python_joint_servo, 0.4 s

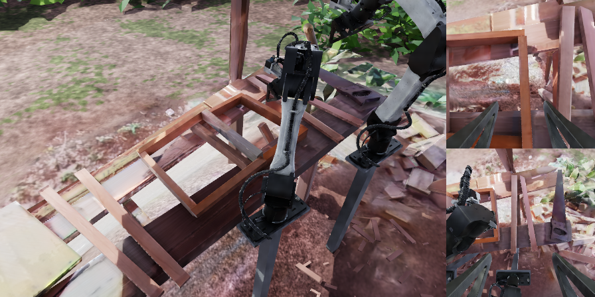R joints -12 77 97 -84 -6 -12, 273 -273 312, 46 1 -89, 2 -100 0, 94. L joints -50 128 106 -53 -27 -51, 373 -97 85, 49 11 -86, 9 -99 -7, 71. Camera -363 667 814, 59 -42 -69, -58 -82 0
right.servo_j([-0.218, 1.337, 1.696, -1.459, -0.101, -0.212])
right.gripper.move(0.094)
left.servo_j([-0.875, 2.230, 1.844, -0.921, -0.464, -0.885])
left.gripper.move(0.071)

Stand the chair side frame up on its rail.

left.servo_j([-0.895, 2.289, 1.918, -0.995, -0.448, -0.950])
left.gripper.move(0.070)
